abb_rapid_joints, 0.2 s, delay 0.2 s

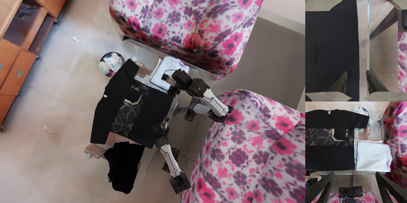R joints -14 76 97 -84 -5 -10, 272 -278 318, 46 -2 -89, -3 -100 0, 92. L joints -41 85 48 -37 19 46, 188 -7 75, 0 -42 -91, -100 0 0, 46. Camera 307 -74 1174, 3 -7 -100, -91 -41 0
T_ROB_R: MoveAbsJ [-13.6,76.5,97.5,-83.8,-5.1,-10.3], vmax, fine, tool0;
T_ROB_R: g_MoveTo 92.2;
T_ROB_L: MoveAbsJ [-41.3,85.0,48.4,-36.5,18.5,45.8], vmax, fine, tool0;
T_ROB_L: g_MoveTo 45.8;

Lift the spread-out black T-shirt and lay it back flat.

T_ROB_L: MoveAbsJ [-43.4,91.9,43.5,-25.0,17.6,43.7], vmax, fine, tool0;
T_ROB_L: g_MoveTo 44.9;
